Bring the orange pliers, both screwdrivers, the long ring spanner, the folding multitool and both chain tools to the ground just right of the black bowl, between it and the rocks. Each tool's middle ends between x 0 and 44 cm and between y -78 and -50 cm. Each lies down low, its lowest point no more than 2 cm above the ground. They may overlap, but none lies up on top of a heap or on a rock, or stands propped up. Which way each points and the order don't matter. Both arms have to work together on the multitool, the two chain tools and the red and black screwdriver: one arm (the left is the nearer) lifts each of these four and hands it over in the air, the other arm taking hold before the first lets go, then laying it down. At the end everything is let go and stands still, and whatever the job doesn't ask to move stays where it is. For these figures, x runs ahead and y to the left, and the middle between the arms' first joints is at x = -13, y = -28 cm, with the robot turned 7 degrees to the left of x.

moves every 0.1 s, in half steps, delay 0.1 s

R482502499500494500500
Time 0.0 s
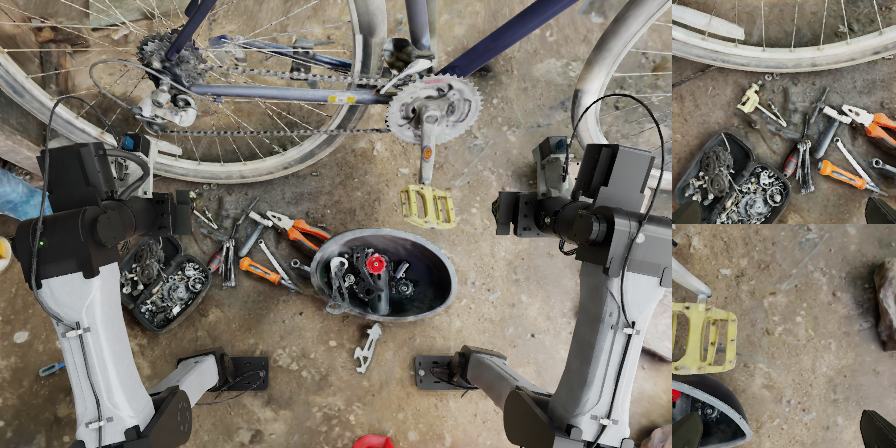C572 R584654312501589545600499501092 L434652308499587549600500501092

R464502500500488500500
R438504500500480500500
R422502499500476500500
R428502497500478500500
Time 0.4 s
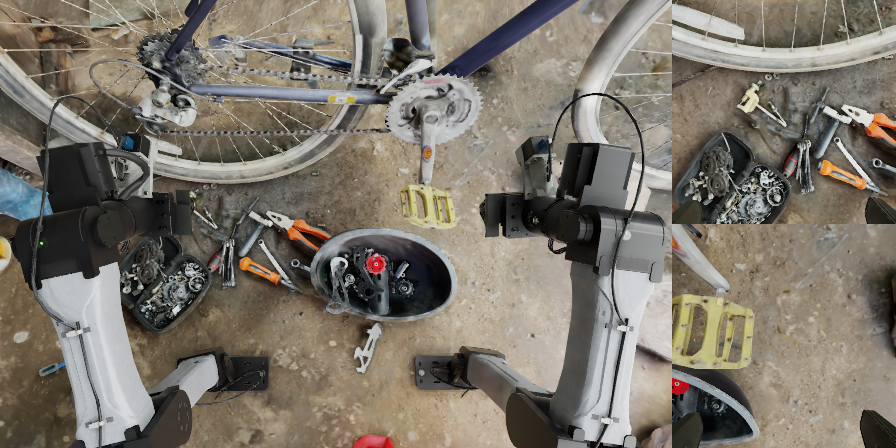C572 R575656312495590543599499512092 L434652308499587549600500501092

R428500499502480500500
R424504499502478498500
R416504500502476498500
R444502500502486500500
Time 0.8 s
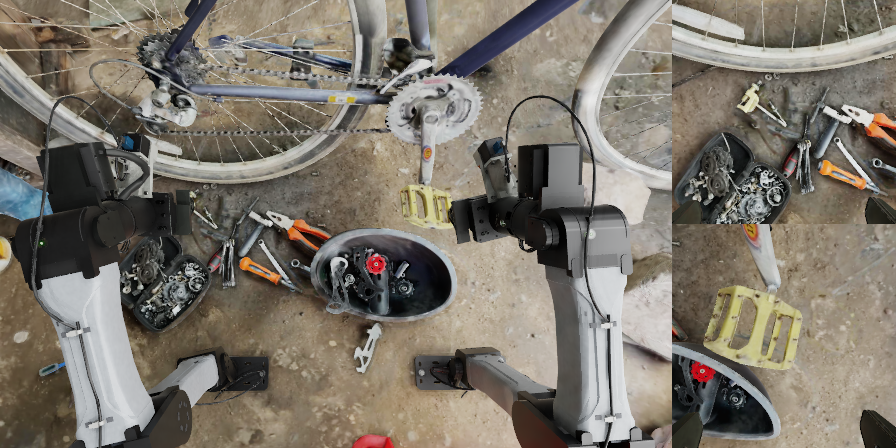C572 R562657311489590542596499528092 L434652308499587549600500501092

R446508506500486500493
R436512508500484498493
R418518507498478498500
R444514506498486498500
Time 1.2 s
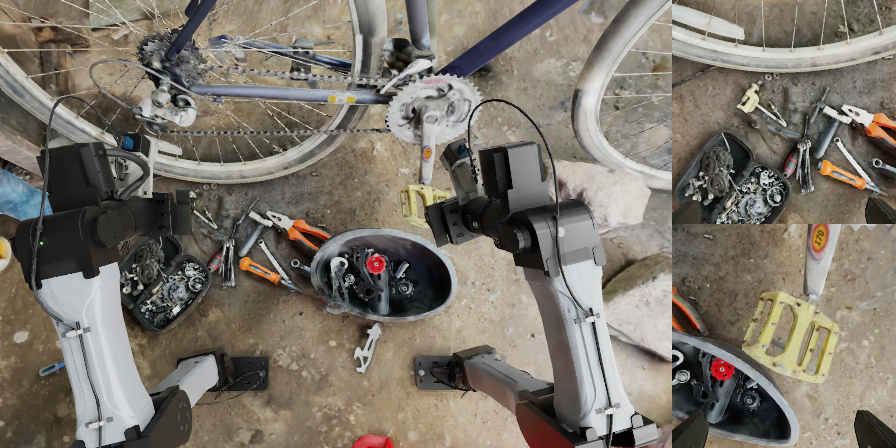C572 R551659311484590540592498540086 L434652308499587549600500501092

R446516508498488498491
R437520512498486498491
R421526513498482500495
R445518510498488500500
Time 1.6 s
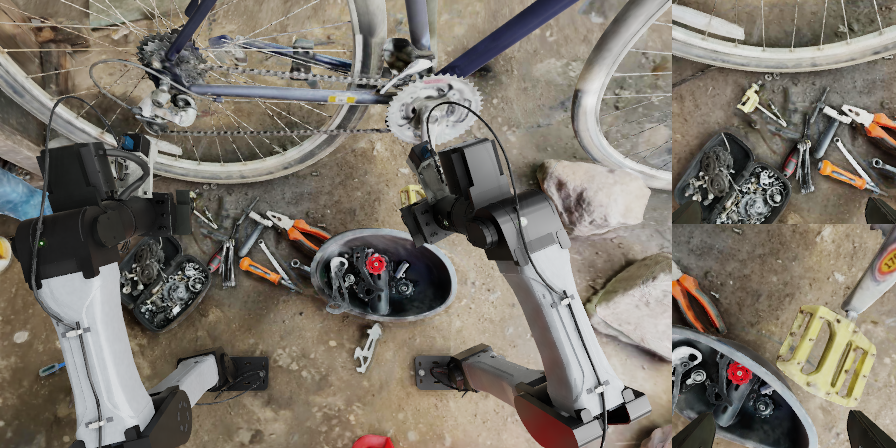C572 R540662312481591536587499549077 L434652308499587549600500501092

R447520510498490500491
R439524514498488500491
R423534517498484498500
R447524512498490498500
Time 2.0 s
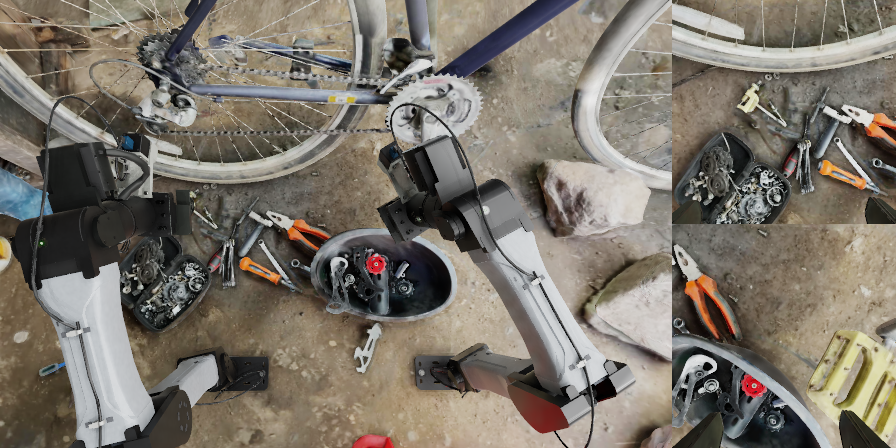C572 R531667314479592532583499556068 L434652308499587549600500501092

R447524512498490500492
R441522516500488502492
R425534519498484500500
R443524514498488500500
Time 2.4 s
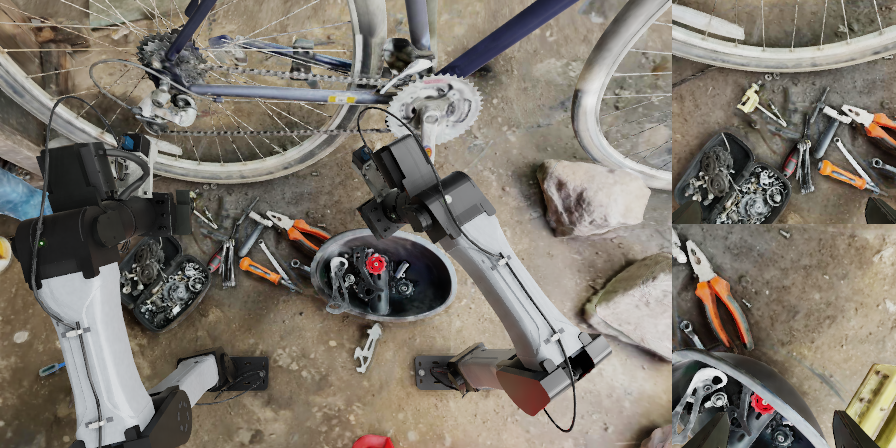C572 R522674316479594528579499562061 L434652308499587549600500501092

R441518514500488502493
R431512519504484504493
R417520520504480504500
R437512514502484504500
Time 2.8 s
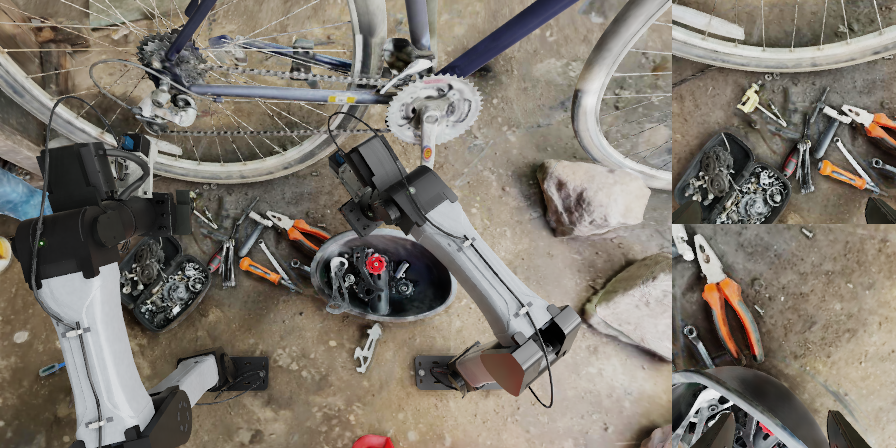C572 R513681318479595524574499567054 L434652308499587549600500501092

R439512512502484504493
R427510515504480506493
R411520514504476506500
R432516506502480504500
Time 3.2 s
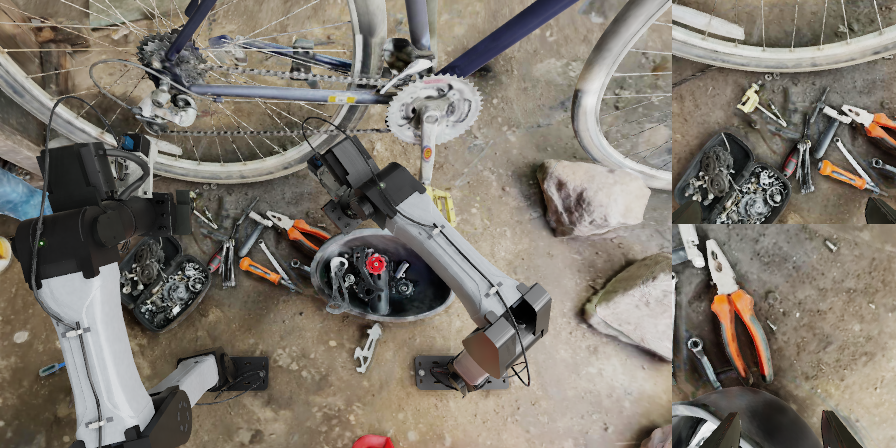C572 R505687319479595522569499572048 L434652308499587549600500501092

R434520504502482504500
R426518507504480506500
R412528508502476506500
R434520502500480504500
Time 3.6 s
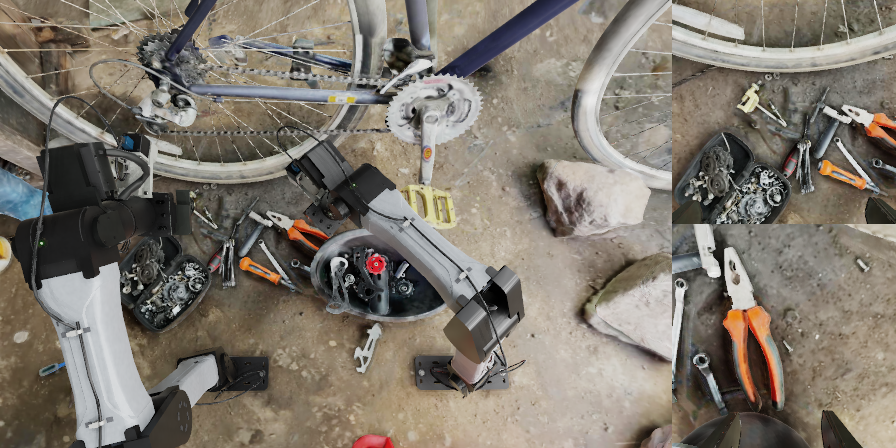C572 R496694320479596519563499578048 L434652308499587549600500501092

R436522502502482506500
R434518504505482508500
R430522503505482508500
R444518498500484506500
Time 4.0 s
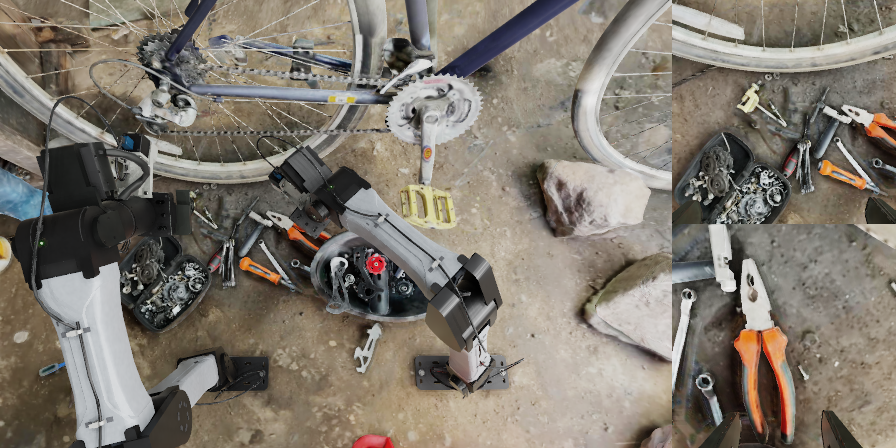C572 R489701320478596517557498582048 L434652308499587549600500501092

R454516501500488506500
R458508505503490508500
R460508505505492508500
R464508502503492508500
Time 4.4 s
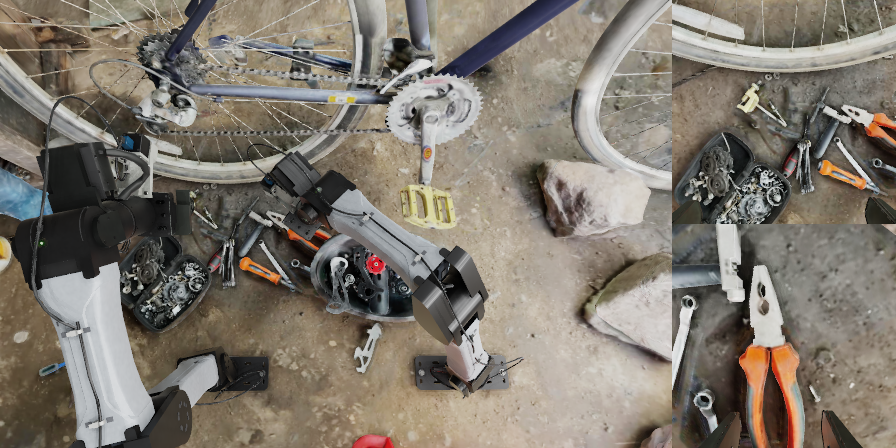C572 R486706320478596516555499584048 L434652308499587549600500501092

R468508500502492506500
R474508498500494504500
R476510496500494504500
R474510498500494504500
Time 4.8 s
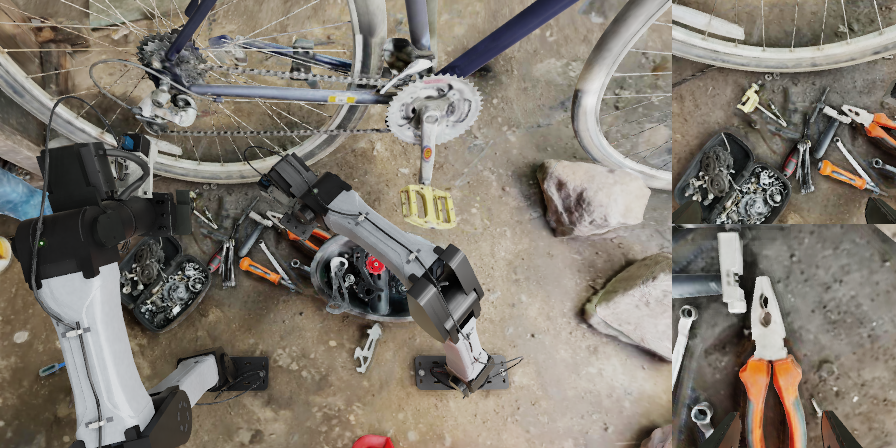C572 R484708321477596517554498584048 L434652308499587549600500501092

R476514498500494504500
R478516495498494504500
R480512493498494504500
R483508491498494502500
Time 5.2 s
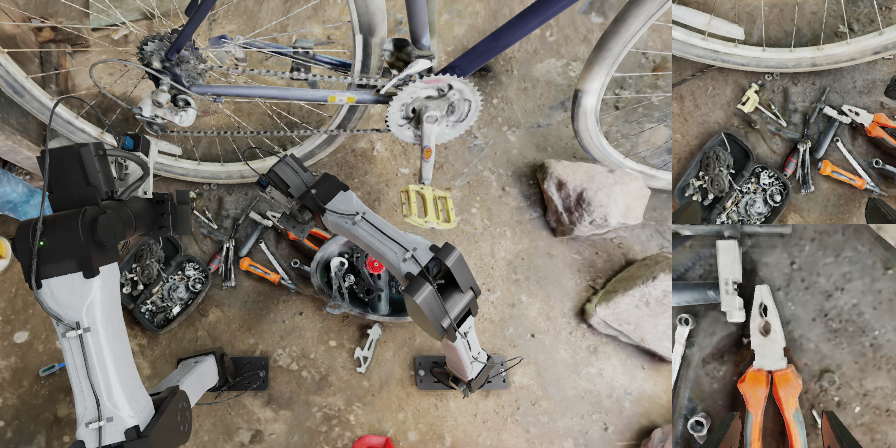C572 R483709322476595517554498584048 L434652308499587549600500501092

R485508491
R485508491
R485508491
R485506491
R485504491
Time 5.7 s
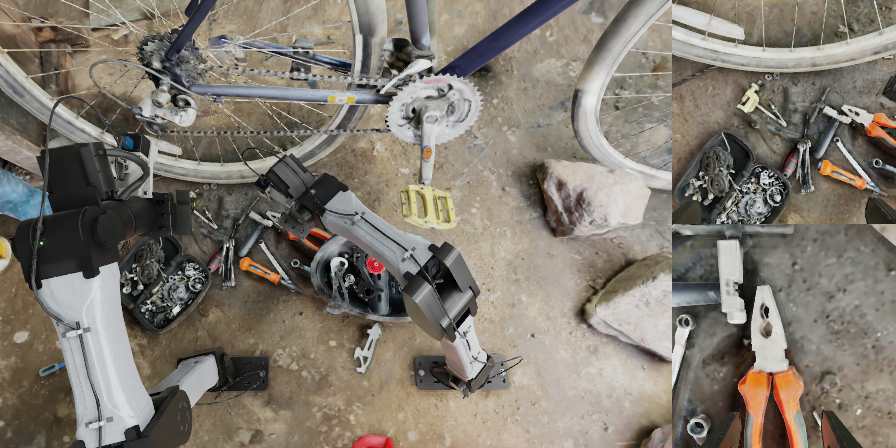C572 R483710321476596517553499585048 L434652308499587549600500501092

R490500495
R492496499
R494496500
R494498500
R494498500
R494498500
R494498500
R494498500
R494498500
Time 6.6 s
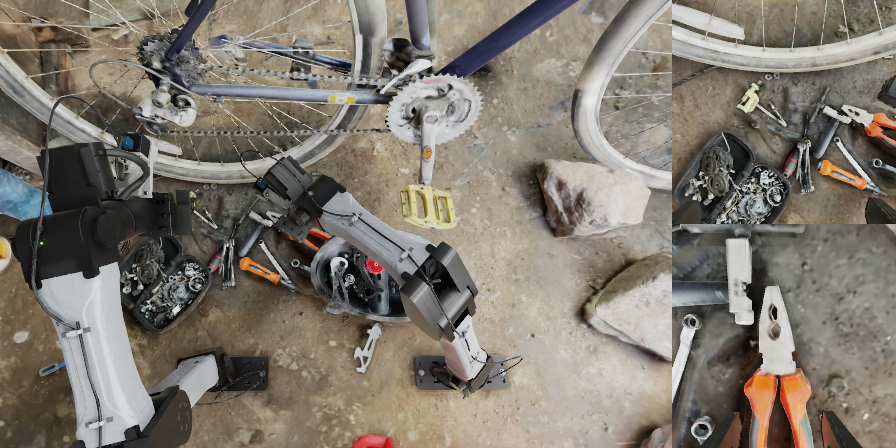C572 R482710321475596516552499585048 L434652308499587549600500501092

R496498500
R496496500
R496496500
R496496500
R477500510504496504500
R457504517507492508500
R447526520504490506500
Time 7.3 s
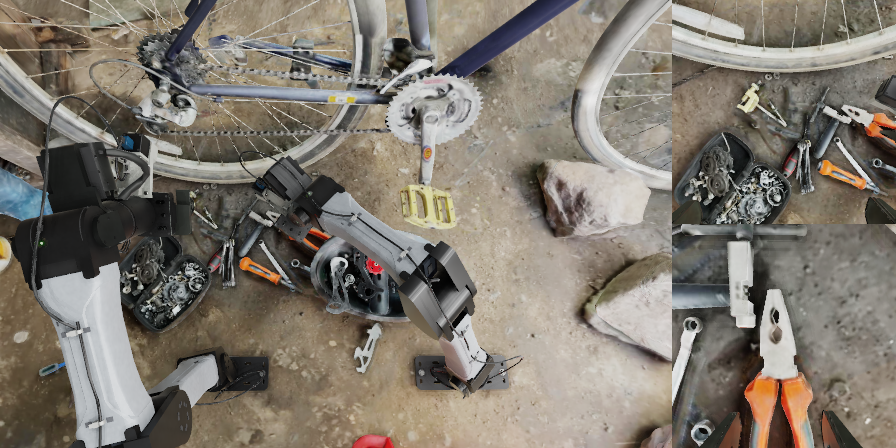C572 R480712322474595516551499586048 L434652308499587549600500501092

R447538518502488506500
R463528512502492504500
R480526505500494500500
R490518503
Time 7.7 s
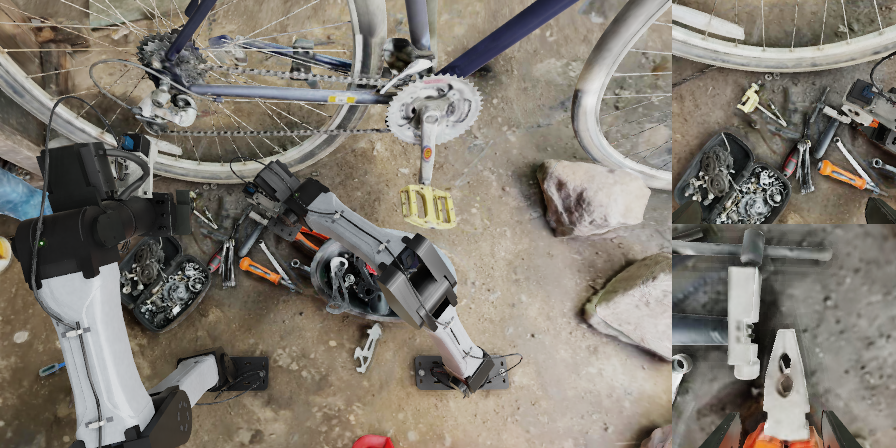C572 R475721322474596514547500588048 L434652308499587549600500501092

R490518503502498502500
R498518498500500498500
R502528494
R502532494
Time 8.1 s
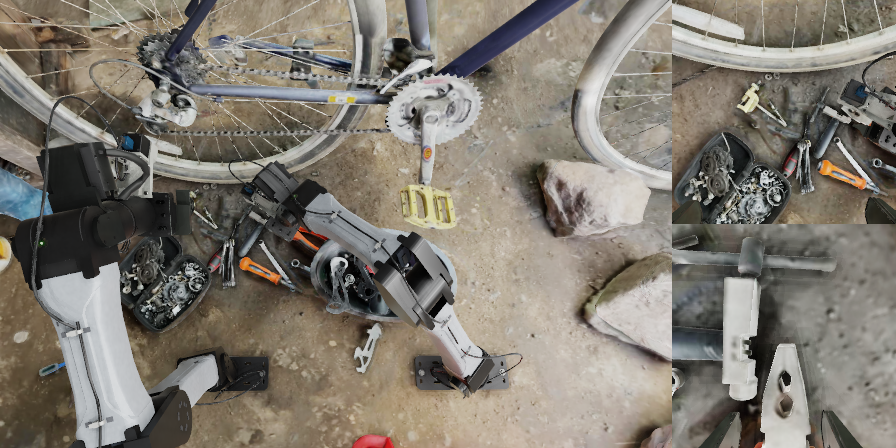C572 R473723323473595515546499589048 L434652308499587549600500501092

R500526496
R502524498
R502524498
R502526498
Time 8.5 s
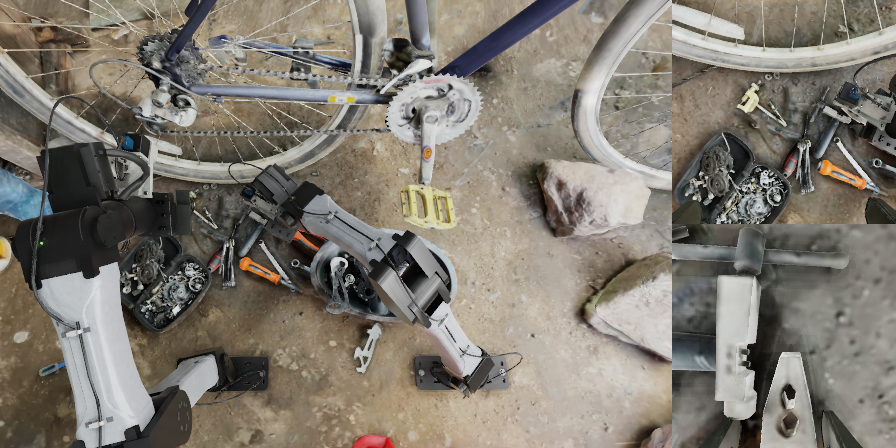C572 R472725324472595515546499589048 L434652308499587549600500501092

R506524498
R510520497498502496500
R510520497498502496460
R510522497496502494460
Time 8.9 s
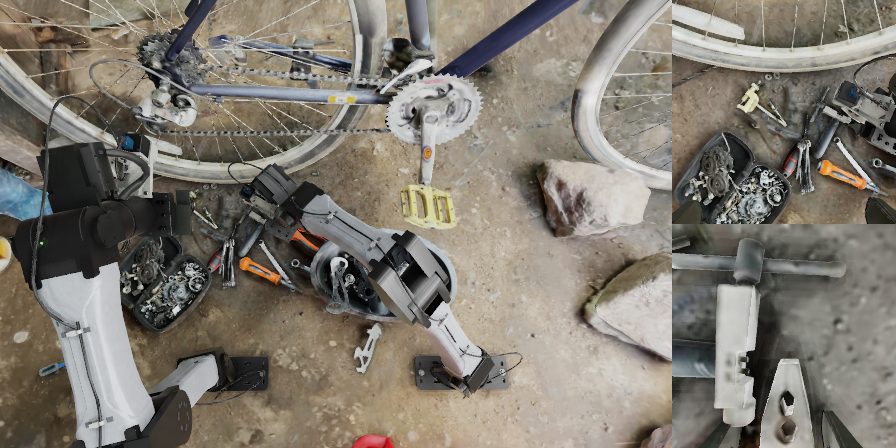C572 R472725324471594516546499589027 L434652308499587549600500501092

R512522495496502494473
R512520495496502494473
R514520495496502494473
R514520495496502494490
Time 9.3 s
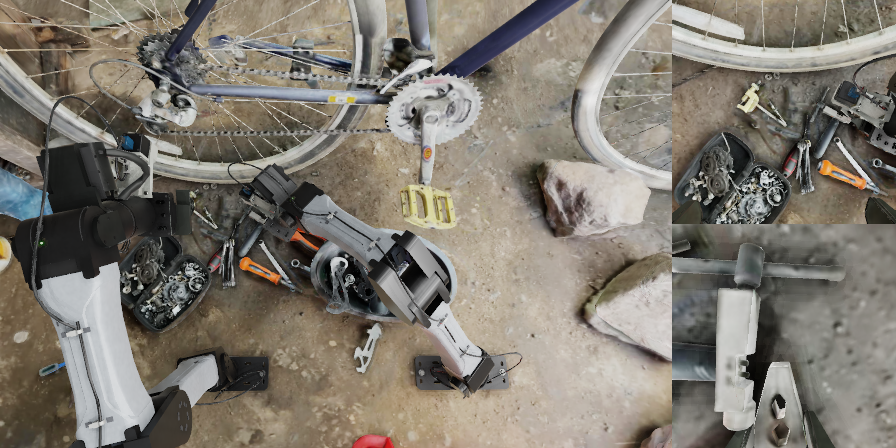C572 R471725324471594516546499589027 L434652308499587549600500501092

R514520495496502494490
R514520495496502494490
R514520495496502494490
R512520495496502494490
R512520495496502494490
R512520495496502494490
R512520495496502494490
R512520495496502494490
R510518497496502496490
R510518497
R508518497
R508518495
R508518495
R508518495
R508518495
R508518495
R508518495
R508518495
R500472504506496500490
R493426511514490505490
R491408523522486505490
R492388533530482504490
R483362541539474509490
R479362543537480514490
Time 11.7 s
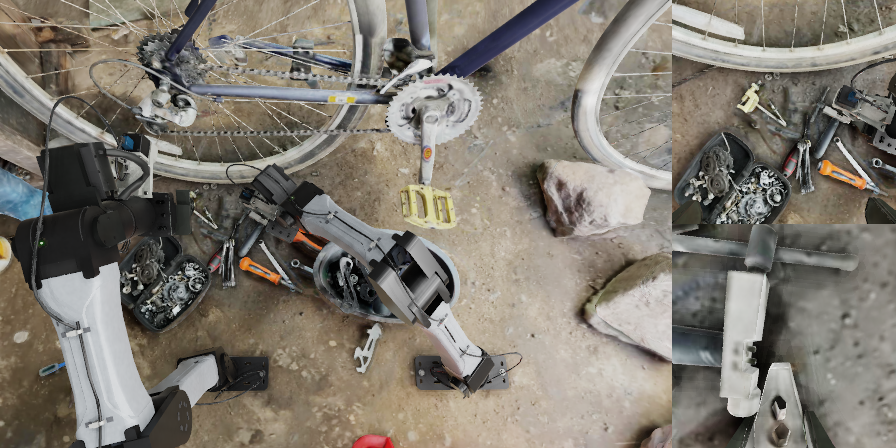C572 R474724323475596515538496592027 L434652308499587549600500501092

R471340548541476519490
R469344544538484522490
R469348542536488524490
R472358538532494522490
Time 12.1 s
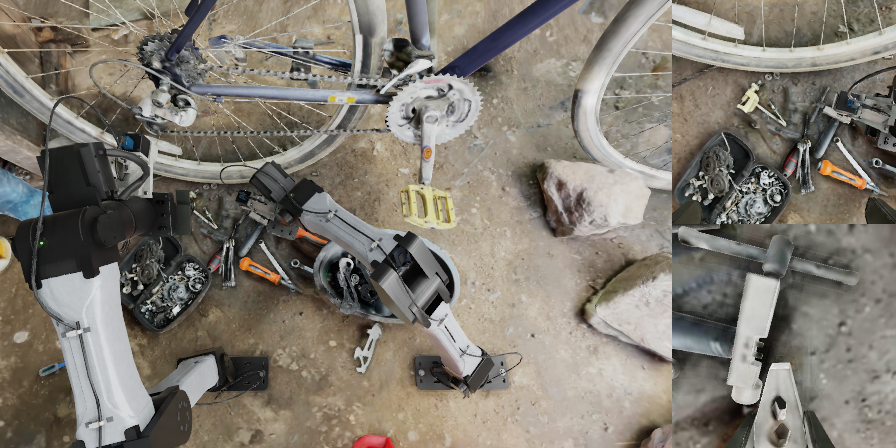C572 R473722324474595517529491595027 L434652308499587549600500501092

R474360536530498522490
R474360536528498524490
R474360536528500524490
R474362534528500524490
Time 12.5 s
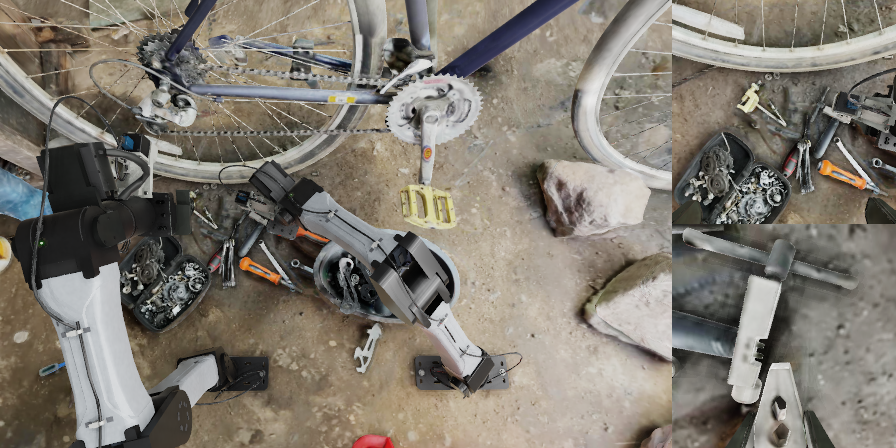C572 R473722324474595517528491596027 L434652308499587549600500501092

R474362534528500524490
R474362534528500524490
R474362534528500524490
R474362534528500524490
R474362536528500524490
R478320538528490530490
R484338529524490526490
R492322529522484529490
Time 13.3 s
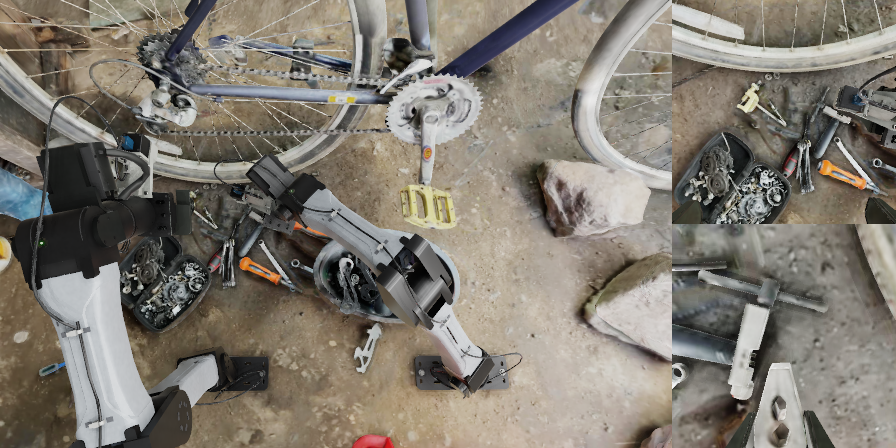C572 R470710328468592523526485595027 L434652308499587549600500501092

R495360520516488523490
R511350517527484514490
R527334516540482503490
R523348513538486503490
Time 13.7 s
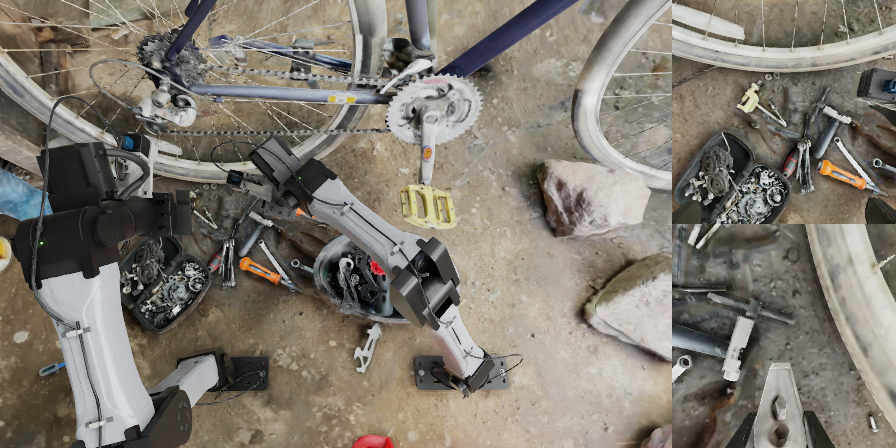C572 R473700329466591524520482596027 L434652308499587549600500501092

R547346517544490499490
R579356513543496489490
R608358503539502485490
R589390506529504490490
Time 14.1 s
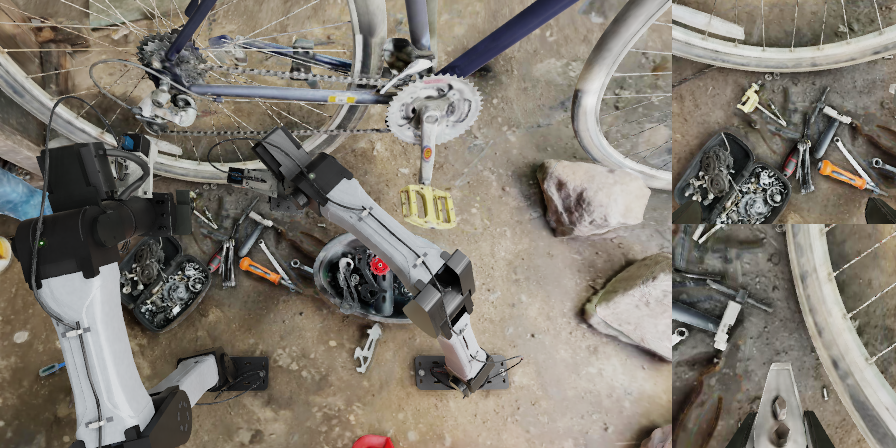C572 R480683330468588536513466593027 L434652308499587549600500501092

R594394504526510492490
R592414496516516497490
R599422485510520499490
R599418483508526505490
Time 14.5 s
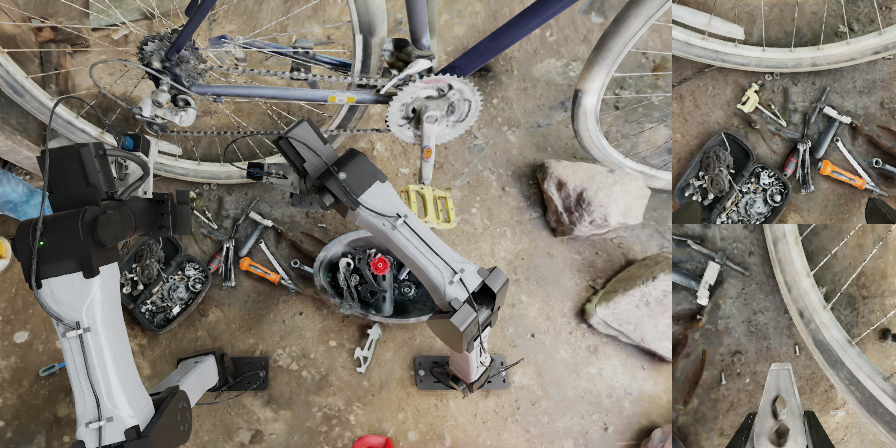C572 R493674329474587542516460590027 L434652308499587549600500501092

R577430487509522507490
R577440485507524510490
R583452478503524508490
R596454474499528508490
